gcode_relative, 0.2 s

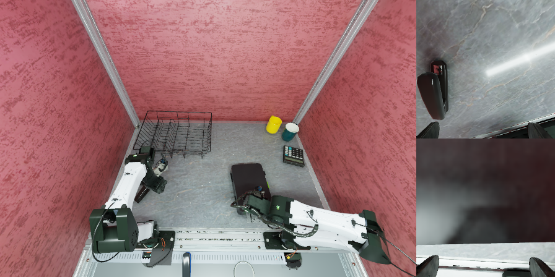R 96 -175 74, 24 1 -97, 4 -100 0, 85. L 207 313 114, 1 -1 -100, -42 -91 0, 80. Camera -113 58 898, 62 0 -78, 1 -100 1

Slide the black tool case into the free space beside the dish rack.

T1 G91 G1 X19.5 Y0.0 Z-2.5 A-0.3 B-3.0 C-0.2 S85.7
T2 G91 G1 X0.0 Y0.0 Z0.0 A0.0 B0.0 C0.0 S79.6
